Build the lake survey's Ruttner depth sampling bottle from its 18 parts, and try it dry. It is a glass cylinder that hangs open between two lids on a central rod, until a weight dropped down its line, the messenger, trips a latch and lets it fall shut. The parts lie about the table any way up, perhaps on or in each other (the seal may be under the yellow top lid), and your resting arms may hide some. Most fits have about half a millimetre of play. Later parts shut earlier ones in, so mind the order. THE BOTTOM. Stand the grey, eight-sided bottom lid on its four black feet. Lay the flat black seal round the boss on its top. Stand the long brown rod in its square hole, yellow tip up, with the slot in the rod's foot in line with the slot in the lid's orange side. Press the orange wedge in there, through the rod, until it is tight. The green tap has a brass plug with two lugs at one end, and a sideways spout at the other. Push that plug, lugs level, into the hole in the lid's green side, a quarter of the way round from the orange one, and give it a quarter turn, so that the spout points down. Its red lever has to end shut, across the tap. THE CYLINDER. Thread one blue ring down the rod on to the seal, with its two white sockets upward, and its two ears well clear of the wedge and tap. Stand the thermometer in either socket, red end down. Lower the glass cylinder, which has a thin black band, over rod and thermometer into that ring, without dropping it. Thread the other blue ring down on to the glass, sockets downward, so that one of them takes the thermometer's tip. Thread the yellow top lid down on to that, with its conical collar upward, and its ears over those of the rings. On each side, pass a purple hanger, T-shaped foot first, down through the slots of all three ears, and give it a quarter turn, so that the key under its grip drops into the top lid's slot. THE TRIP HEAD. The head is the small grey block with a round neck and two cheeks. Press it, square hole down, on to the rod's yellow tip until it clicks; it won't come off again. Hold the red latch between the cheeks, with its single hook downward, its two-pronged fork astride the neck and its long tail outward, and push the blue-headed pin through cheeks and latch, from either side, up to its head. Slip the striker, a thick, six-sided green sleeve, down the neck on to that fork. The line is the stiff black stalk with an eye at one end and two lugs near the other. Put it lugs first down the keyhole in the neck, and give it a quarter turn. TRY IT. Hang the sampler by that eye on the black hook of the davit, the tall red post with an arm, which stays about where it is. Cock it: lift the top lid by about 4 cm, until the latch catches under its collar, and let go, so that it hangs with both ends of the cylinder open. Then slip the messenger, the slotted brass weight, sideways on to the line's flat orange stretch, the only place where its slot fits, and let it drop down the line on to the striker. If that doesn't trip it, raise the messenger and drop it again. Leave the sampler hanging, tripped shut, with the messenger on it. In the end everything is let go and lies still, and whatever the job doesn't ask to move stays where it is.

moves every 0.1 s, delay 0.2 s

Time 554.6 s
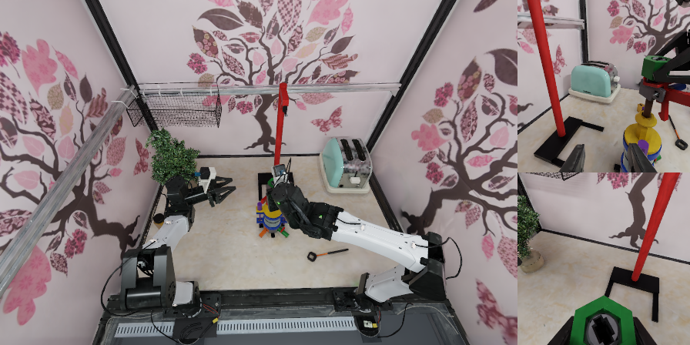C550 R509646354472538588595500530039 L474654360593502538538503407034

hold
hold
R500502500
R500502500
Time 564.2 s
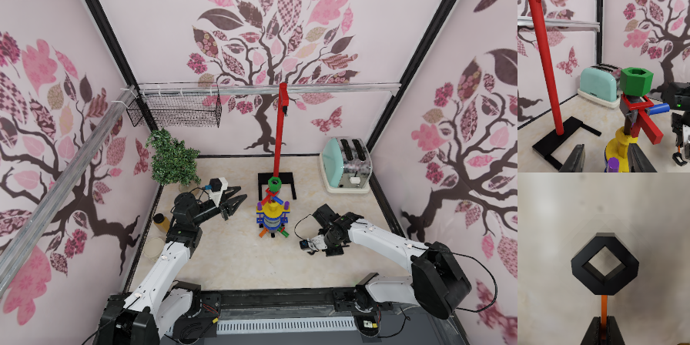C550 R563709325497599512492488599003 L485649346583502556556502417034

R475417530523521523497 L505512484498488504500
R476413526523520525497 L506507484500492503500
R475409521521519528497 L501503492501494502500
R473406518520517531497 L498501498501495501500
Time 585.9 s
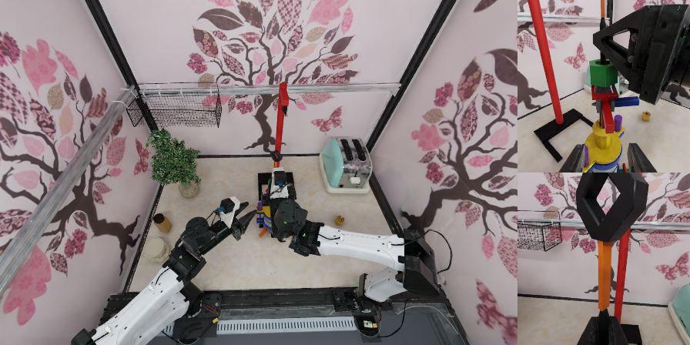C550 R509631354495494600600499505007 L491651334574505567567503426035

R501496501499501499493
R501492501
R501487501
R501483501
R502479501
R502474501501501503493
R503470500502501505493
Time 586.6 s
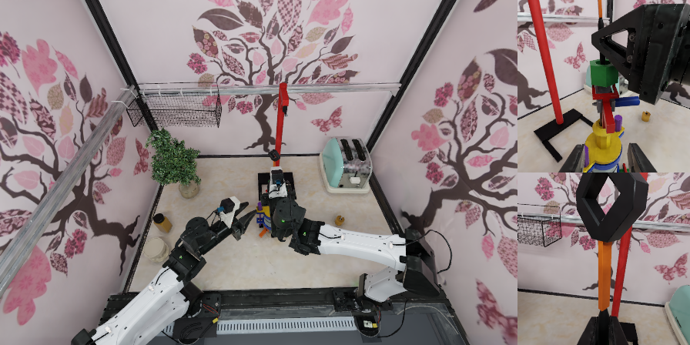C550 R509631355494497600600494505007 L491651334574505567567503426035

R505466500503501507493
R507462499504501508493
R508460499504501509493
R509458499505501510493
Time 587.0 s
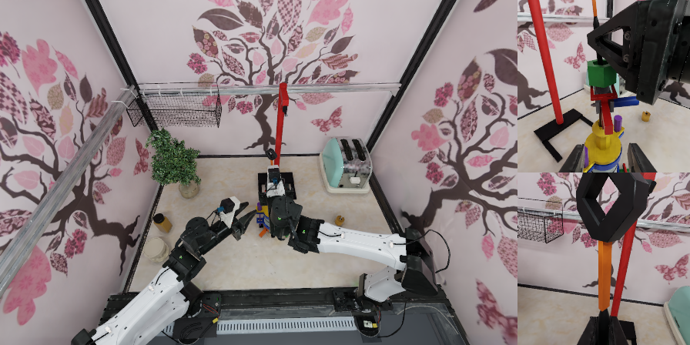C550 R508631355493499600599491507007 L491651334574505567567503426035

R509458498505501510493
R510458498506502510493
R510458498506502510493
R511458498506502510493
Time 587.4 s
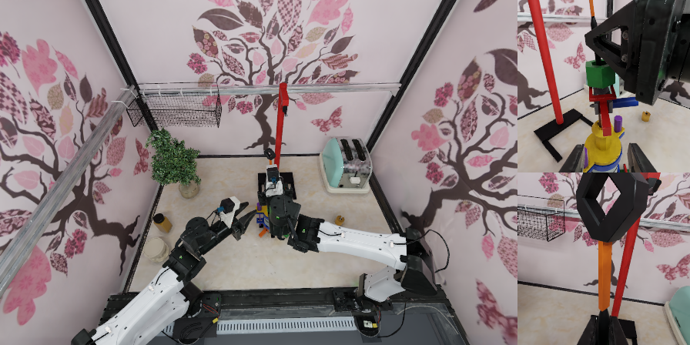C550 R507631355493500600599491507007 L491651334574505567567503426035

R511458498506502510493
R511458498506502510493
R511459498506502511493
R511461497506502512493
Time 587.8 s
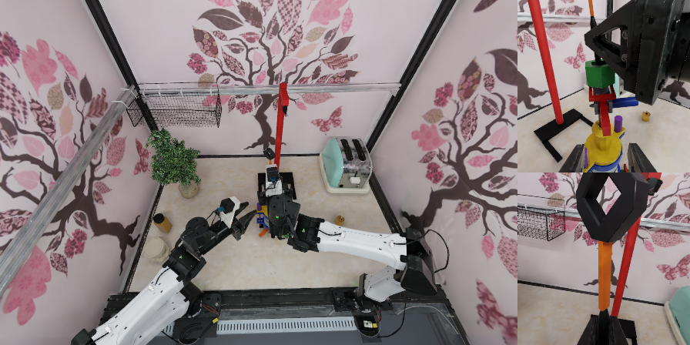C550 R507631355492501600599490508007 L491651334574505567567503426035

R509467497506501513493
R508471497505501513493
R508473497505500513493
R507476497504500513493
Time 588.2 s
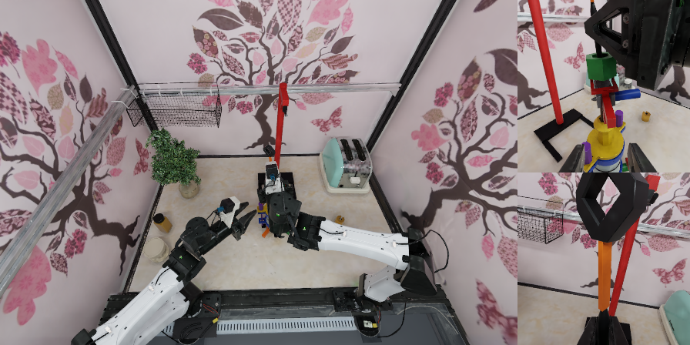C550 R507627355494500600599488506007 L491651334574505567567503426035

R506480497504499511493
R504484497503499510493
R503489498502499507493
R501495499501499505493
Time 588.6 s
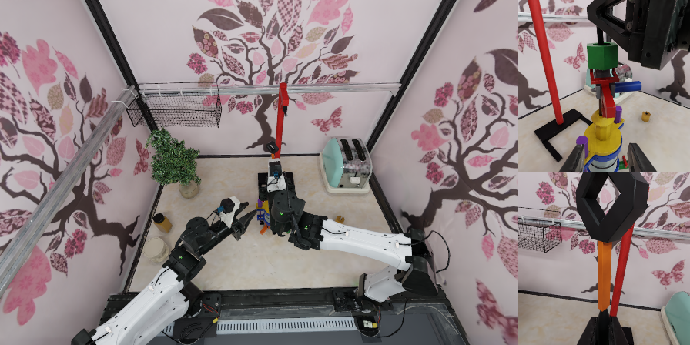C550 R508623355495497600600493505007 L491651334574505567567503426035

hold
R497502501
R497503501
R497503501
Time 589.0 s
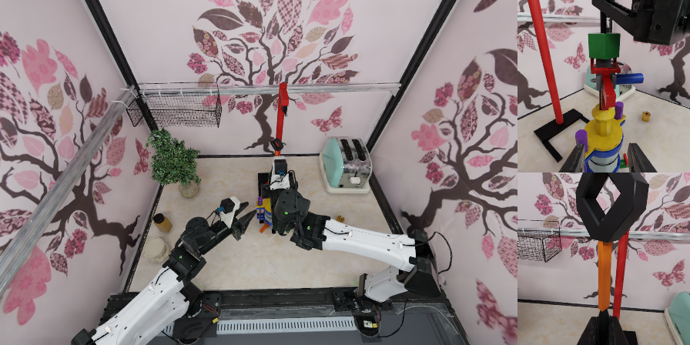C550 R510620354495495600600499504007 L491651334574505567567503426035

R497503500
R497503500
R497503500
R497503501
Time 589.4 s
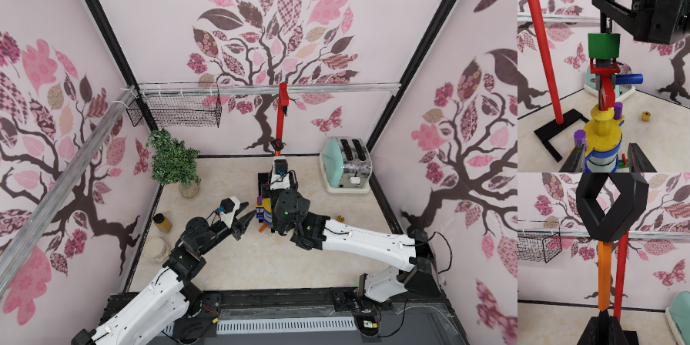C550 R510620354495495600600500505007 L491651334574505567567503426035

R498503501
R498503501
R498503500
R498503500
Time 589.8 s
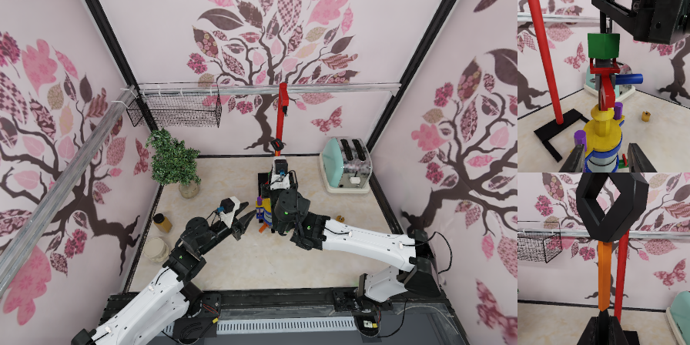C550 R509620354495495600600500505007 L491651334574505567567503426035

R498503500
R499503501
R499503501
R499503500
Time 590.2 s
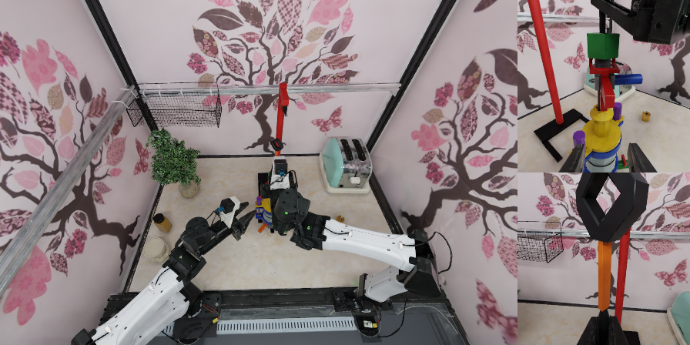C550 R509620354494495600600500506007 L491651334574505567567503426035

R499503500
R499503500
R500502501
R500502501
R486501512501487497493
R472500523503474496493
R472499534503466496493 L500489512500493500500
R476499538502462497493 L499479524500487501500
R484499535501461498493 L503468533500483501500
R491496531500460500493 L505466536499482501500
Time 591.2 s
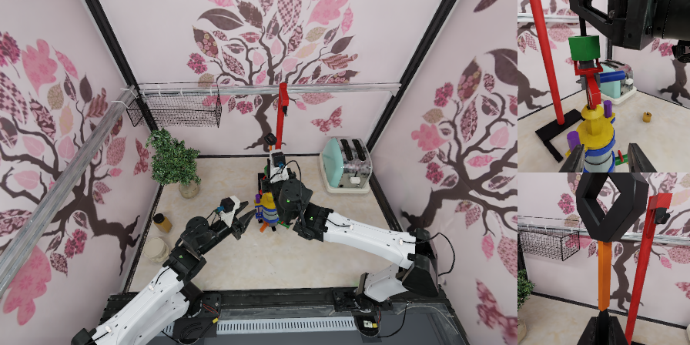C550 R505621363475496597597495525007 L492650335573505569569503427035

R501491526500464502493 L507470536498481501500
R510488523501467503493 L507472536498481501500
R513482518502474505493 L508474536498480501500
R512476514504479506493 L509476536497480501500
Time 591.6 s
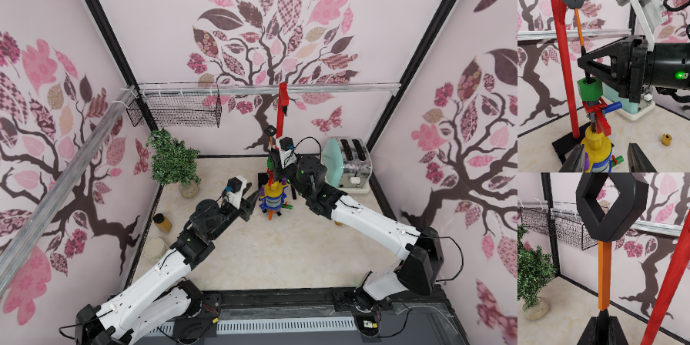C550 R508627377446505584584495555007 L496637346562504579579503438035

R508471508506484507493 L512475534498479501500
R507473507507487506493 L514476534498479501500
R507472506507491506493 L518482530498481501500
R509472508507495506493 L520486527498482501500
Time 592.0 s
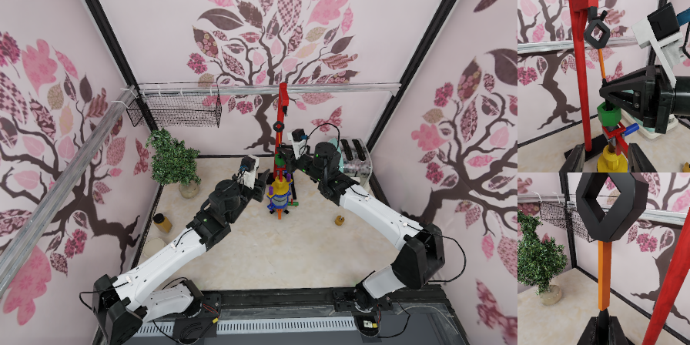C550 R515629384432509572573500569007 L502627358547504588588503452035

R507472506508498506493 L519492519498487501500
R504472504508499506493 L518495514498490500500
R502472503508500506493 L509500508498493500500
R502472503508500506493 L503502504498495501500
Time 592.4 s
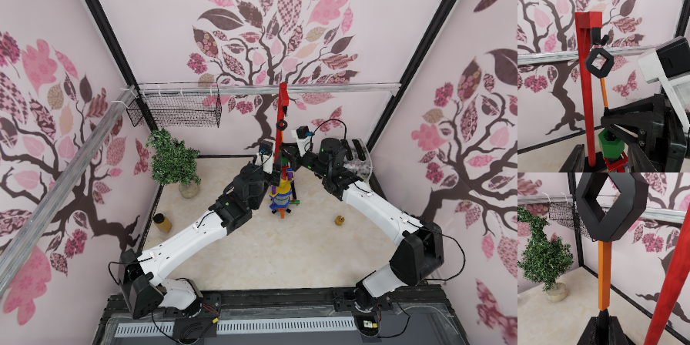C550 R517629386427510568568502573007 L511620366535504594594503465035

R502472503509501506493 L499505502498497501500
R503472504509502506493 L500505501
R503473504508502506493 L501505501
R503474503508502505493 L501505500
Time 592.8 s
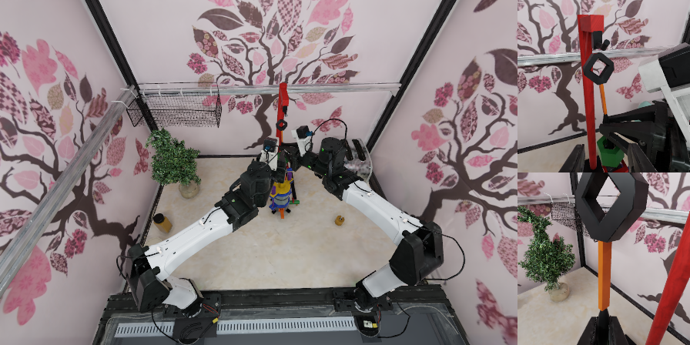C550 R516629385426510567567502574007 L512619367531504595595503469035

R503477502508502505493 L502505500
R502481501508501504493 L502504500
R501486501506501503493 L501503500
R501488500506501503493
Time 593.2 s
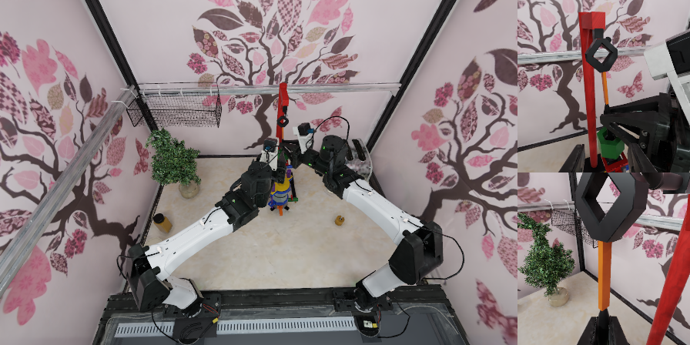C550 R517626386426507567567502574007 L512620367530505595595503470035

R501488500505501502493
R501488500505500502493
R500488500506500502493
R500488500506500502493
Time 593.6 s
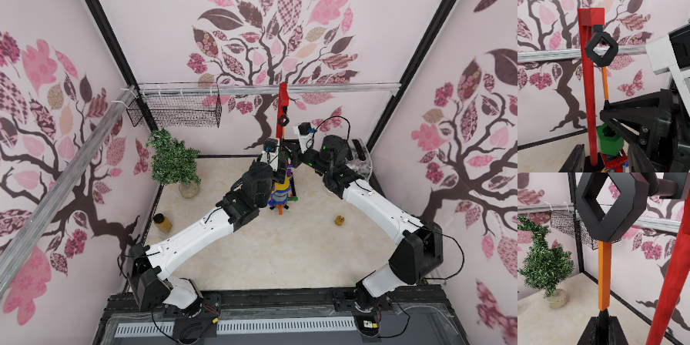C550 R517626386427506568568502573007 L512621368530506595595503470035

R500488499506500502493
R500488499505500502493
R500488499505500502493
R500488499506500502493
R500488499505500502493
R500488499505500502493
R500488499505500503493
R500488499505500503493
R500488499505500503493
R501487498507500504493
R502485497508501505493
R503482498509501506493
R505481498510502508493
R505481498510502508493
R505481499510502509493
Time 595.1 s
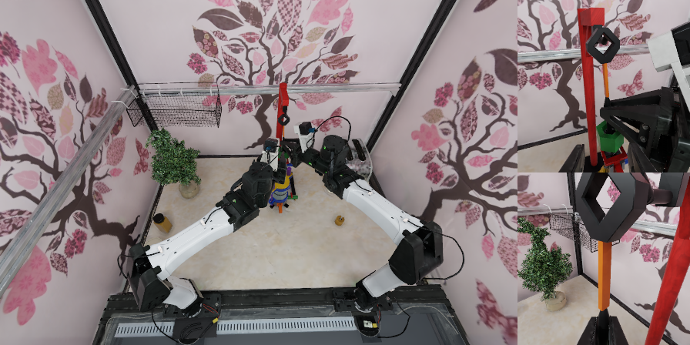C550 R517624387427504568568501573007 L512621367530506595595503470035

R505482498509502507493
R504483498508501506493
R504486497507501505493
R504489497506501505493
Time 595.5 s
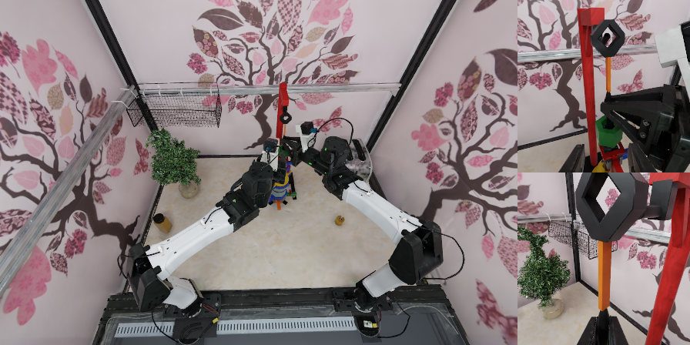C550 R517622387428498569569501572007 L512621367530506595595503470035

R504490497505501504493
R504489497505501504493
R504487497506501504493
R503484497507500504493
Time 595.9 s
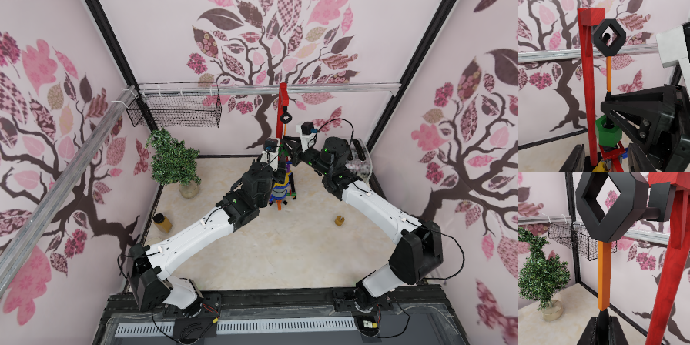C550 R517623387428498570570501572007 L512621367530506595595503470035

R503481497507500504493
R503478496508500505493
R502477496509500505493
R502477496509500504493
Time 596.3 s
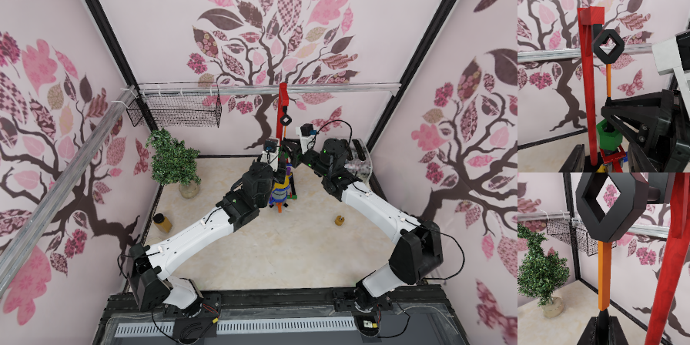C550 R518625388429500570570503571007 L512621367530506595595503470035

R502477496509500504493
R502478496508500504493
R501479497508500504493
R501481498508500504493
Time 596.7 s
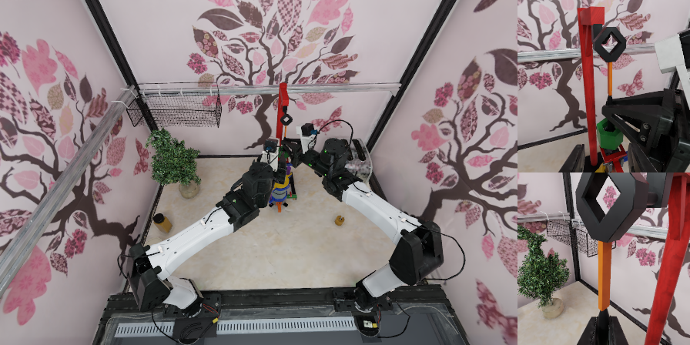C550 R518624387429499570570503571007 L512621368530506595595503470035

R500483499507500504493
R500483499507500503493
R500483499507500503493
R500480500508499504493
R499477500509499504493
R499477500509499504493
R499477500509499504493
R499477500509499504493
R499477500509499504493
R499477499509499504493
R499477500509499504493
R499478500509499504493
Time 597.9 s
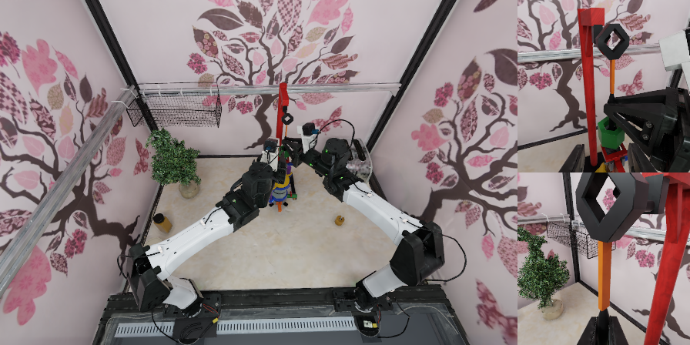C550 R518623387429498570570502571007 L512621367530505595595503470035

R499481500509499503493
R499485500508500503493
R499489501507500503493
R499490501506500502493
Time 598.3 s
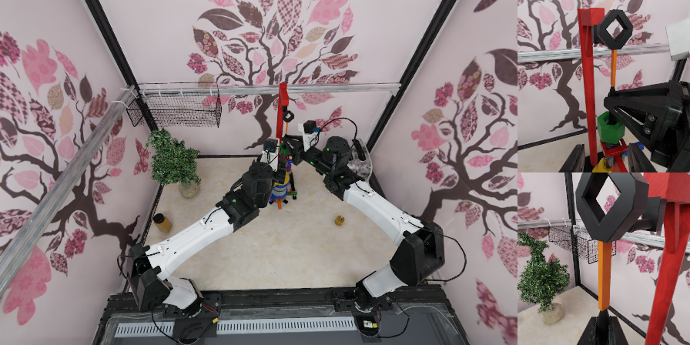C550 R518620387428496570570502572007 L512621367530505595595503470035

R499489501507500503493
R500488500507500503493
R501485498507500503493
R501483497508500503493
